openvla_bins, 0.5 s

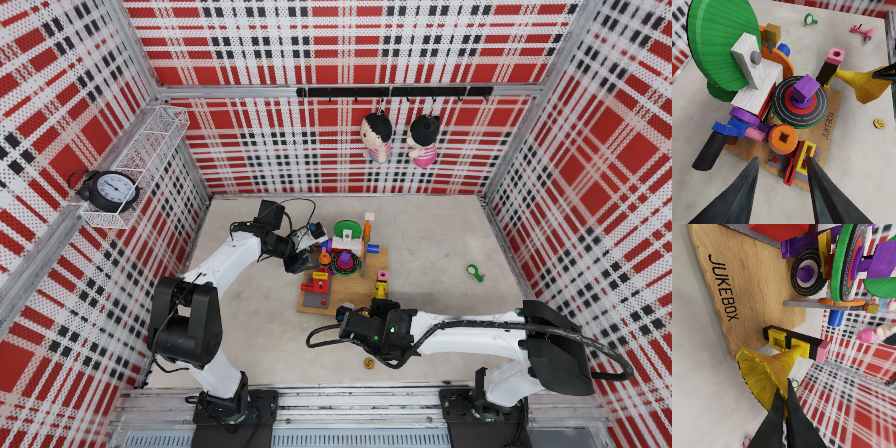R 122 217 792, 10 -20 97, 8 -97 -21, 3. L -62 97 847, 69 31 66, 27 74 -62, 52. Camera 880, 0 -64 -77

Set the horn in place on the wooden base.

128 130 131 126 128 127 0 128 128 128 128 128 128 141
